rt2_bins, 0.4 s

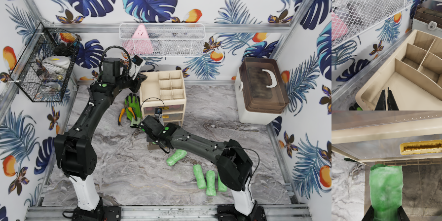R 346 60 116, 56 14 -82, 6 -99 -13, 27. L 530 113 295, 63 -64 -44, -73 -68 -4, 5. Camera -86 26 944, 56 -1 -83, -1 -100 1

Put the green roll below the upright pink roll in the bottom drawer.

0 128 128 128 129 128 128 198 128 128 128 128 128 128 240
